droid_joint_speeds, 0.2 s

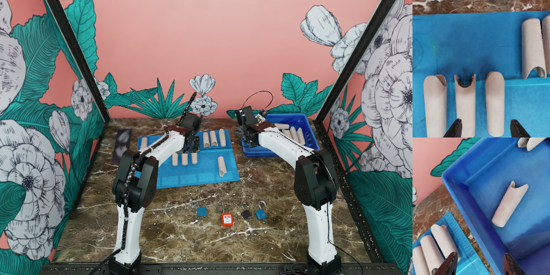R joints 25 125 104 -33 23 58, 533 -129 127, 65 -12 -75, -52 -79 -33, 44. L joints -23 123 97 -38 -9 -25, 485 128 84, 46 -3 -89, 5 -100 6, 47. Camera -119 64 891, 64 -1 -77, -1 -100 1

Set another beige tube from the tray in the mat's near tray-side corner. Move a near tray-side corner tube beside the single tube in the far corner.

[-0.17, 0.19, 0.29, -0.15, -0.03, 0.28, 0.54, -0.27, 0.11, 0.18, -0.15, -0.09, -0.31, 0.50]
